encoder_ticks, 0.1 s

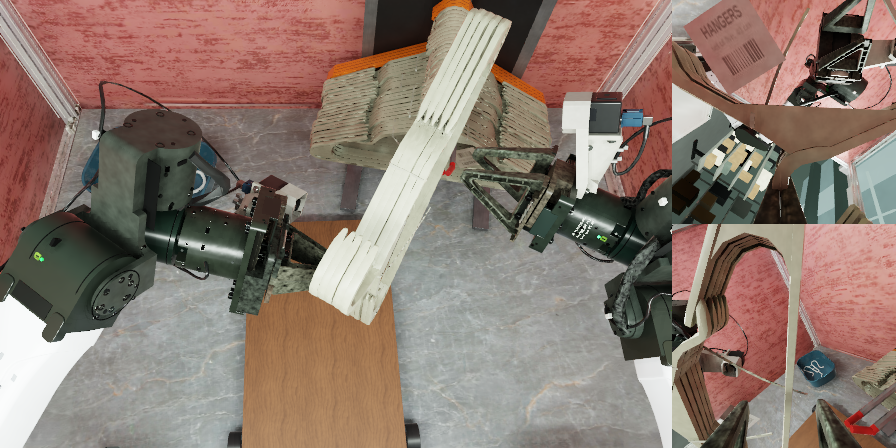R joints 3 65 74 -7 -58 28, 302 -146 460, 49 87 1, 78 -44 -45, 50. L joints -34 84 109 -55 61 -93, 185 0 467, -16 -96 -24, 46 -28 84, 4. Camera 10 7 913, 45 -1 -89, -1 -100 1
2078,2786,2890,1966,1391,2365,50,1659,3004,3291,1423,2745,993,4

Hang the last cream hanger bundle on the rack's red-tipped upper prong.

2132,2811,2887,1982,1469,2383,49,1659,2998,3286,1440,2745,995,0
